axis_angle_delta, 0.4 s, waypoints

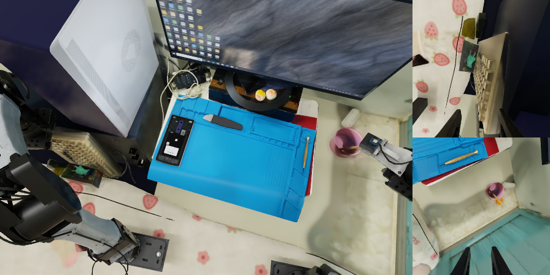R 281 -336 224, 39 -2 -92, 83 -43 36, 26. L 230 508 126, 2 12 -99, 98 19 4, 44. Camera 43 39 807, 37 7 -93, 19 -98 0

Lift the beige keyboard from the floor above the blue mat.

right position: 0.0 0.0 0.0; rotation: 0.02 0.58 -0.82 0.1; gripper: 2.6
left position: 2.3 0.5 -4.0; rotation: -0.03 0.71 -0.70 3.7; gripper: 4.4
